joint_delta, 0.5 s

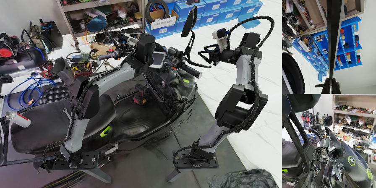R joints -26 98 92 -43 -66 -42, 428 -330 418, 64 70 -31, 72 -69 -7, 50. L joints -44 125 111 10 -49 -74, 523 -43 438, 100 8 -5, 7 -32 95, 5. Camera -166 -31 950, 55 0 -83, -1 -100 -1

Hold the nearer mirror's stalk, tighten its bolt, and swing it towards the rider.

R500500500500500500499 L372649682564410450495
